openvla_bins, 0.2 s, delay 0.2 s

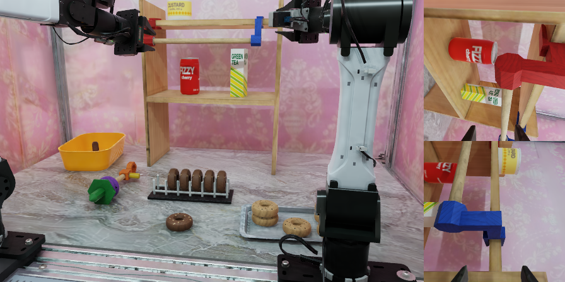R 171 -295 886, -68 -21 71, -1 -96 -29, 46. L -155 -252 909, 52 0 85, 7 -100 -4, 36. Camera 358, 0 -97 -25

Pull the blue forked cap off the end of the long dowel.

128 128 128 128 128 128 123 128 128 128 128 129 128 97
